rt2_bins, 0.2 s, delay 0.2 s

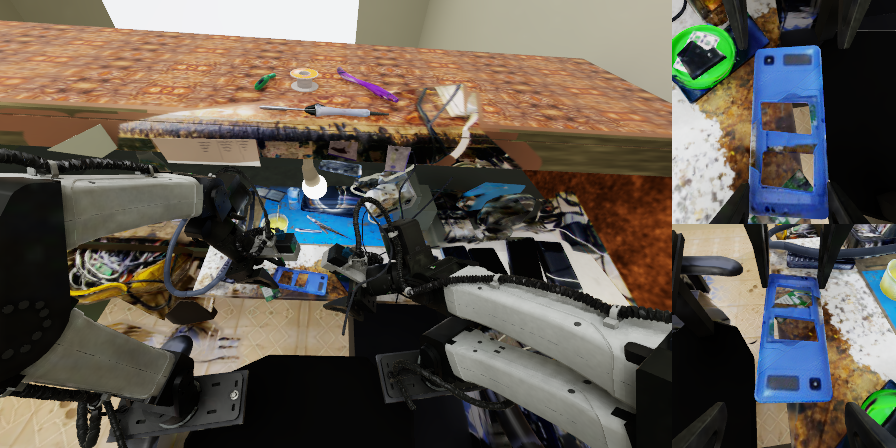R 163 -47 64, 22 79 -57, 97 -26 1, 78. L 201 68 73, -17 -58 -80, -96 27 1, 49. Camera -83 1 553, 65 -12 -75, -12 -99 5

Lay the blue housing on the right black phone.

0 128 131 127 127 129 129 152 128 129 127 129 127 128 166
